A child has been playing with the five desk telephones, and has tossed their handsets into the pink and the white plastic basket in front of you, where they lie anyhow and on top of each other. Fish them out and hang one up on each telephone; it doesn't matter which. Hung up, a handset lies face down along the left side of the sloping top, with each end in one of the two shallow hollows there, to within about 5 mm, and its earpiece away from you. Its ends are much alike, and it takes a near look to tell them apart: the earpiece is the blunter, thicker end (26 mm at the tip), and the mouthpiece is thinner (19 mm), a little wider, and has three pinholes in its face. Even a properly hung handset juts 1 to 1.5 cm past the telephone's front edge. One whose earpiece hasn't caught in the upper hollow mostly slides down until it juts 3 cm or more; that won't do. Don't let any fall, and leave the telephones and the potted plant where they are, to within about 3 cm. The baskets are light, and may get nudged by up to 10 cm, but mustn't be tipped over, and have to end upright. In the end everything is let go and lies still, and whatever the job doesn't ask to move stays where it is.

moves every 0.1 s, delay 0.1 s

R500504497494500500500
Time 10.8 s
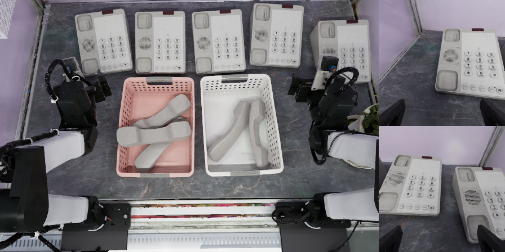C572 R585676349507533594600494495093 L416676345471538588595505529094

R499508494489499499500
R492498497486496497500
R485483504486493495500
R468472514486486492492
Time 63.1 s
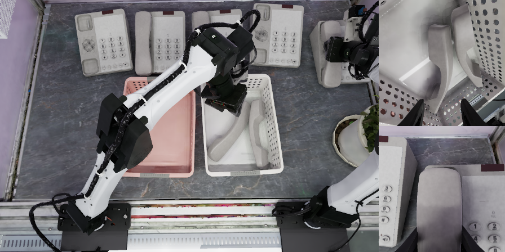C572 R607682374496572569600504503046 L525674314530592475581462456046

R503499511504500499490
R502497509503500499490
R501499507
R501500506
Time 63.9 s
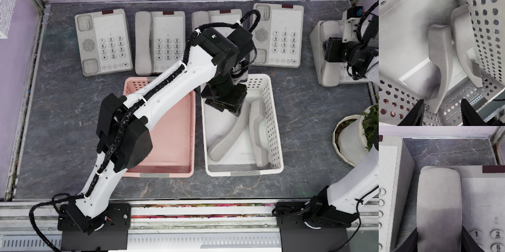C572 R608683376496571571600503503046 L525674314530592475581462456046

R501500503
R501500503
R501500503
R501500502
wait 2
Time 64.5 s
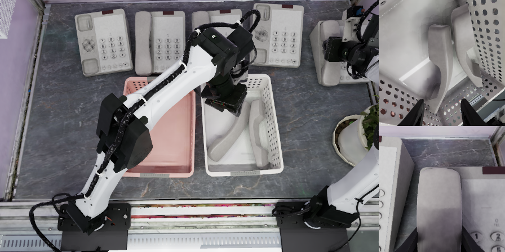C572 R608683377496571571600503503046 L525674314530592475581462456046

hold
R501499500500500500524 L493495506500498500500
R500499500500500500524 L487491513500496500500
R499493494498500501522 L476481529501492499500
R498487487495500502500 L466474544503489498500
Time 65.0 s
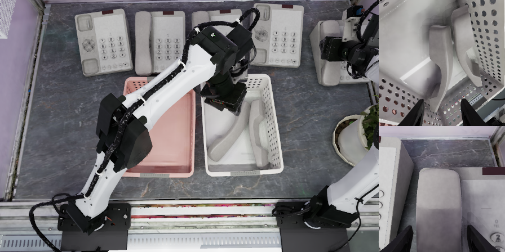C572 R608684377496571571600503503068 L524672315531592476582461457046

R498477477492502503500 L462473549504487497500
R498466470491503504500 L461480546503488498500
R477458466489504506500 L470492531500491500500
R456456467487504508500 L479499522500494500500
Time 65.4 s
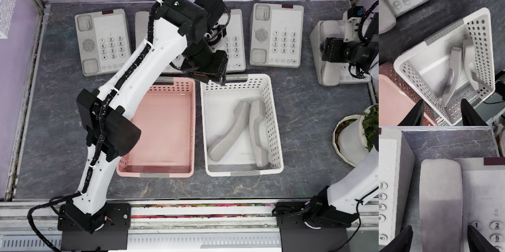C572 R607681373495576565600505502068 L513660332539591489585459466046

R435467463482503509496 L489509510498497501500
R418482457477501510500 L495514503496499502500
R418493445473501508493 L498514500496500502500
R425496436471503506495 L499514500496500502500
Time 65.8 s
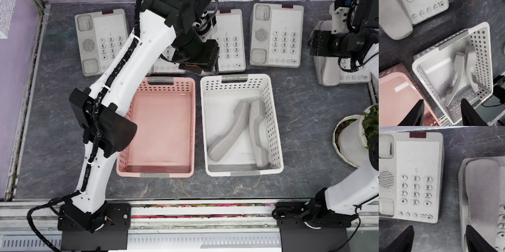C572 R587672367488583555599512503064 L509657336541591492586459469046

R435491429472504501493 L500514501497500502500
R440486425473505498495 L500514502497500502500
R448482419474505495493 L500512502
R455482414475505492495 L500508501
